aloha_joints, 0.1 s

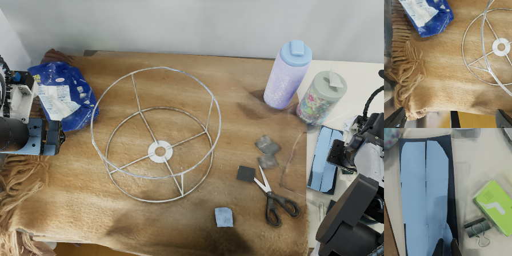R joints -29 115 82 -33 -4 -10, 411 -447 54, 37 -13 -92, -32 -95 0, 9. L joints 14 77 97 -84 6 10, 273 280 306, 45 1 -89, 3 -100 1, 93. Camera -5 -43 880, 50 3 -87, 9 -100 2
[0.240, 1.347, 1.697, -1.463, 0.097, 0.179, 1.00, -0.508, 2.013, 1.425, -0.584, -0.069, -0.171, 0.09]

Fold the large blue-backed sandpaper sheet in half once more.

[0.240, 1.347, 1.697, -1.463, 0.097, 0.179, 1.00, -0.508, 2.014, 1.425, -0.584, -0.071, -0.172, 0.00]
